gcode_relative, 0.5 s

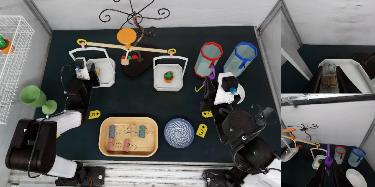R 287 -178 320, 99 15 -9, 15 -99 0, 14. L 446 283 151, 98 3 -18, 2 -100 -1, 31. Camera 9 0 876, 39 7 -92, 2 -100 -7

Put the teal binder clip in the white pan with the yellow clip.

T1 G91 G1 X0.0 Y0.0 Z0.0 A0.0 B0.0 C0.0 S0.0
T2 G91 G1 X-57.8 Y0.4 Z17.2 A0.0 B0.0 C0.0 S31.0
